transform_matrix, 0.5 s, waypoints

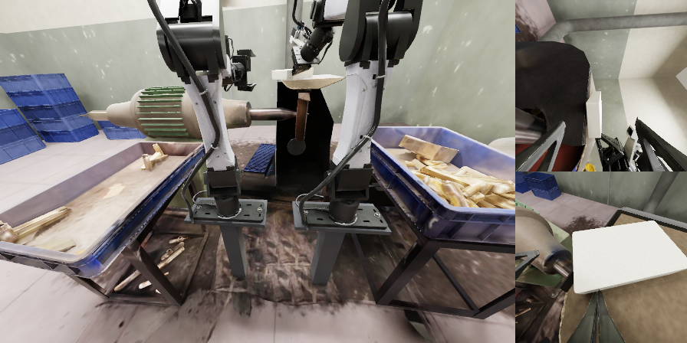R 462 -45 674, 69 41 -59, 51 -86 0, 0. L 465 120 688, 88 -47 0, -2 -4 100, 92. Camera -321 11 703, 83 13 -54, 11 -99 -6
right matrix: 0.508 0.514 0.691 0.462 0.304 -0.858 0.414 -0.045 0.806 0.000 -0.592 0.674; gripper: 0.000
left matrix: 0.474 -0.024 0.880 0.465 0.879 -0.040 -0.475 0.120 0.046 0.999 0.002 0.688; gripper: 0.092

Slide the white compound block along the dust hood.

right matrix: 0.506 0.518 0.690 0.481 0.292 -0.855 0.428 -0.013 0.812 -0.015 -0.584 0.673
left matrix: 0.437 0.015 0.899 0.475 0.900 0.003 -0.437 0.127 -0.009 1.000 -0.012 0.678
